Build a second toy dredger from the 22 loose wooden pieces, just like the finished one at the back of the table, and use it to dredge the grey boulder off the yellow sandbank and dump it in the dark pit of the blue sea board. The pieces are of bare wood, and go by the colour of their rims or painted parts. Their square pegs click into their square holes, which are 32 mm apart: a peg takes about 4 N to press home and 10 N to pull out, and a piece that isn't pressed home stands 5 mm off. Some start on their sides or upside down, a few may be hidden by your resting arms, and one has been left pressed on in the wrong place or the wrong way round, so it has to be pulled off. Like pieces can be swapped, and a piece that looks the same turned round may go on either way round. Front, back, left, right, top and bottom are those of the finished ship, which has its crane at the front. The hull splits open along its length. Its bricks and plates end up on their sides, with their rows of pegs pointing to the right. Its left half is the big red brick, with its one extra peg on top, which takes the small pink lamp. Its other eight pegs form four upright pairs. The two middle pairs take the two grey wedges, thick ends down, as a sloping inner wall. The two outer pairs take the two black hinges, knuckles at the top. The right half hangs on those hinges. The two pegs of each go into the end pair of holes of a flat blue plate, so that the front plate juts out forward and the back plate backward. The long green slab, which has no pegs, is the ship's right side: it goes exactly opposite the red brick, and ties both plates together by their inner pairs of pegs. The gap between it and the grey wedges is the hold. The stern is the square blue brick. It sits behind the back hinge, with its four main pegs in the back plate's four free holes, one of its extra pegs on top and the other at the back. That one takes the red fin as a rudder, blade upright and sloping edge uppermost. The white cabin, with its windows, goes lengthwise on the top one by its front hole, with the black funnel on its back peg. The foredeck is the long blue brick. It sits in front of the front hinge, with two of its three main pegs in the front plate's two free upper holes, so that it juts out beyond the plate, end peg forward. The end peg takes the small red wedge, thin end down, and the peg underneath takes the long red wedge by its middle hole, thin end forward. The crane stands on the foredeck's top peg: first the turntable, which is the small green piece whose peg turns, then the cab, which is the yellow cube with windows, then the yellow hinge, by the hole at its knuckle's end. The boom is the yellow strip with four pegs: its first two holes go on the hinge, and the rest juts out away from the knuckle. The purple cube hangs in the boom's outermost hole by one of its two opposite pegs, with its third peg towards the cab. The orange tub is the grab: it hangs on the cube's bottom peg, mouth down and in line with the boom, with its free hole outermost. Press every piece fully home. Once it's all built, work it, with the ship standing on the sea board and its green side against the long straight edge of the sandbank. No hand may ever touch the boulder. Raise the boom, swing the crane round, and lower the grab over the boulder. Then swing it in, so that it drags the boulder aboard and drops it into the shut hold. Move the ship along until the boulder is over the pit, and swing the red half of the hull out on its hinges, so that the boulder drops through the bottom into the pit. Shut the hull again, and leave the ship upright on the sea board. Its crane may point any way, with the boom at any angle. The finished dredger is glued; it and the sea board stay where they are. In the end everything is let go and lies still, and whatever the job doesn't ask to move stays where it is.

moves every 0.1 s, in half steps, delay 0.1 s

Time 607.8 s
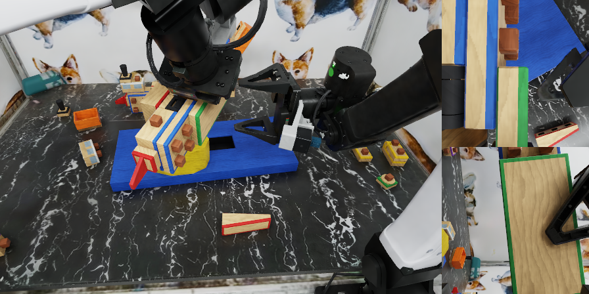C541 R506571358401499487501400498089 L497563353519582554593502464016

R504514501513500501500
R507522504530500504500
R510532507543498505500
R511538505548498505500
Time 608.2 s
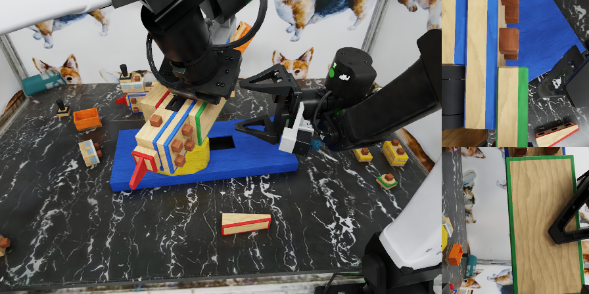C541 R507574360401499488503401487089 L497563353519582554593502464016

R513536504554498505500 L501502499
R513534501558498506500 L500504497
R511534503559498505500 L478492509497496500490
R511538503559498505500 L455482521496494501490
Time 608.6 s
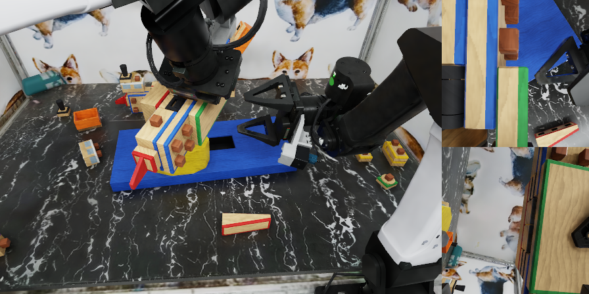C541 R509578361401500488505406465089 L497563353519582554593502464016

R510536501559498505500 L431478525496492501490
R510538501559498505500 L414480528493490502490
R511540503558498503500 L408490517492492500490
R509532506550500506500 L412508510489494503490
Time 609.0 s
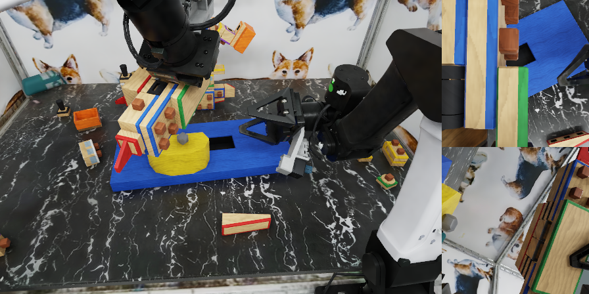C541 R510584362401500488507420440089 L483556360516580557596501473016

R506520503535500504500 L443526498486498506490
R503506497526498502500 L479532493486504506490
R501502496516498501500 L504534490487506504490
R501504499508498500500 L508534489487506502490
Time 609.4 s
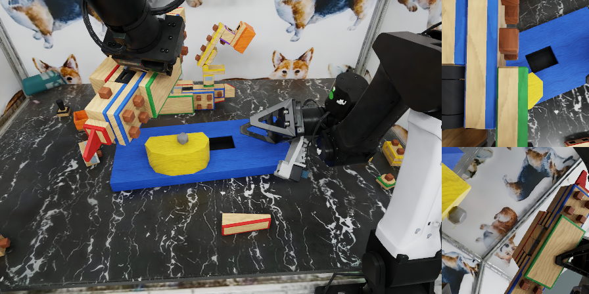C541 R511584362401500488509428432089 L477555361513581557597502475016

R501506499 L507532490489506503490
R501508499 L507532490489504503490
R501508499 L508528491490504502490
R501508499 L508528491490504502490
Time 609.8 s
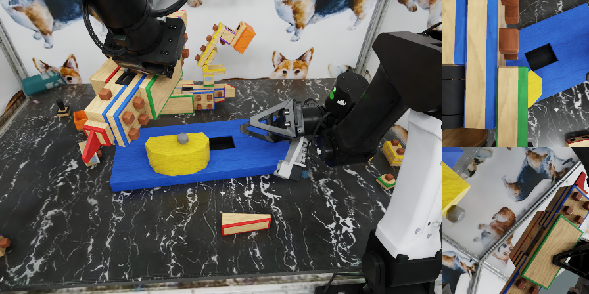C541 R511584362401500487509428431089 L477556361513581557597502474016

R503508500 L507528493490504502490
R501508499 L508528491490504502490
R501508501 L508528491490504502490
R500506500 L508528491490504502490
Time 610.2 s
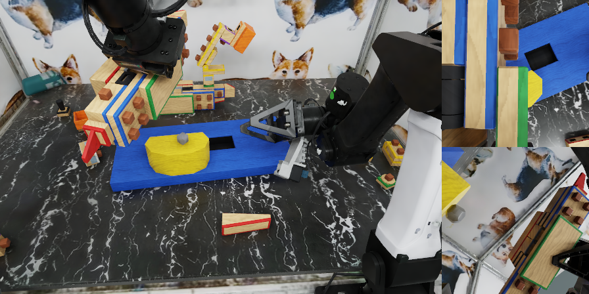C541 R511584362401500487509429430089 L477556361513582556597502474016

R500508500 L507528493490504502490
R500506500 L507528493490504502490
R500506500 L507524493492504500490
R500506500 L506518494492502500490
R501506501 L506518494494502500490
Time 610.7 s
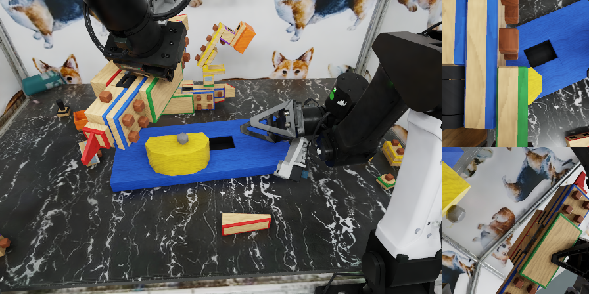C541 R511584362401500487509429430089 L477557360513582555596502474016

R500506500 L507516496494502500490
R500506500 L507516496494502500490
R500504500 L506514497
R500504500 L506514497
R500504500 L506514497494502500490
R500504500 L507514496494502500490
R500504500 L507514496494502500490
L507514496494502500490
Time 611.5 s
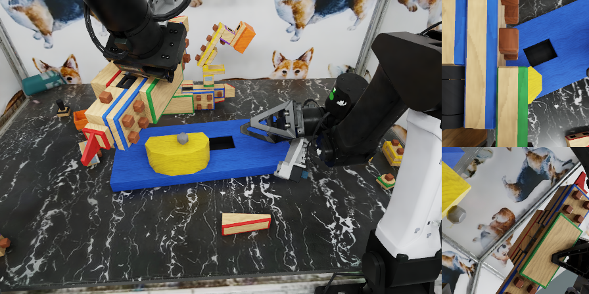C541 R511585362401500487509429430089 L477557360513583555596502473016

L506514497
L506514497
L504500501501500499490
L503474511511498494490
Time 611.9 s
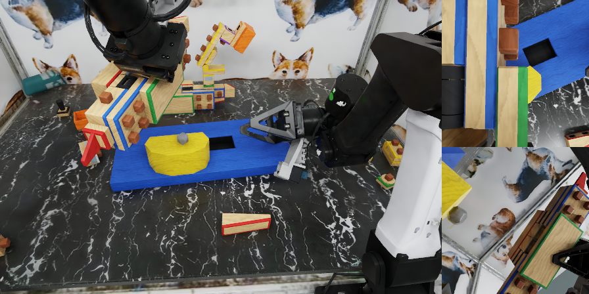C541 R511585362401500487509429430089 L478557360514582555596501473016

L500460517518498493490
L497462517515496493490
L497464514514496494490
L497472511511496497490
L499478510510498496490
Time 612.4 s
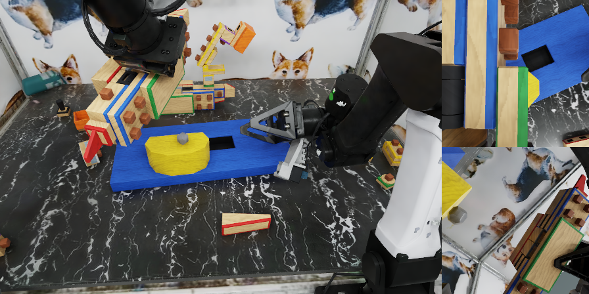C541 R511585362401500487509429430089 L478555361515580557596501473016

L497482509508498497490
L497482509508498497490
L499484507508498497490
L499484507507498498490
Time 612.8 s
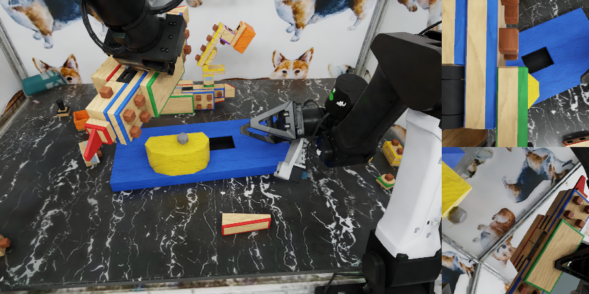C541 R511585362401500487509429430089 L478554361515580558596501473016

L499484507507498498490
L499486507507498498490
L499486507507498498490
L497486509507498498490
L497486509507498498490
L497486509507498498490
L499486507507498498490
L499486507507496498490
L499486507506498497490
L499486507506498497490
L500486506506498497490
L501486504506498497490
L500486506506498497490
L500486506506498497490
R500500500500500500460 L500486506506498497490
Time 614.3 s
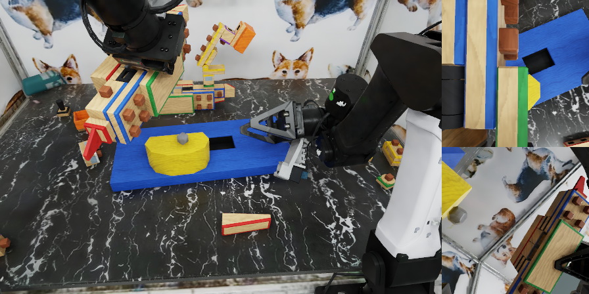C541 R511585362401500487509429430089 L478554362515580558596501473016

R500500500500500500460 L500486506506498497490
R500500500500500500479 L500486506506498497490
L500486506506498497490
L500486506506498497490
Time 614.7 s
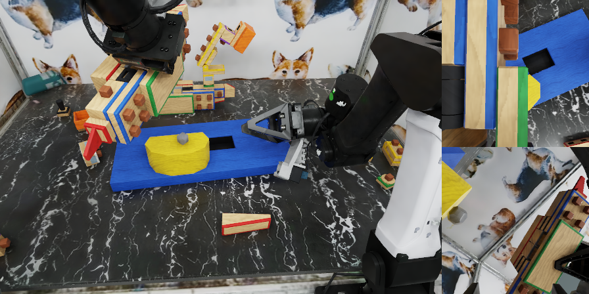C541 R511585362401500487509429430049 L478554362515580559596501473016

L499488504506498497490
L500490503
L499496501
hold
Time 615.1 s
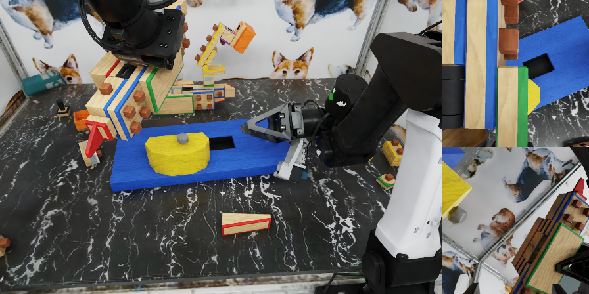C541 R511585362401500487509429430049 L478552362516578561597501474016

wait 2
L501504499
L501492504503500497490
L500468511513498493490
L499456516517498491490
L500460511515498493490
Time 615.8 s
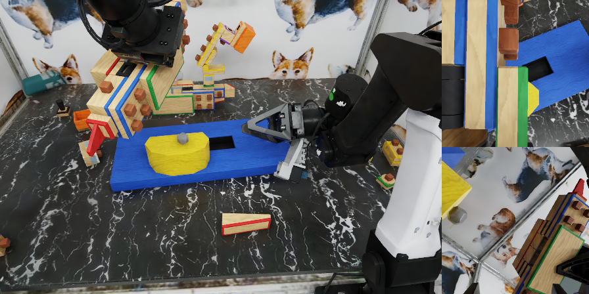C541 R511585362401500487509429430049 L478549363517575564597499475016

L500472508511498494490
L503486506506500497490
L503496506
L504498504
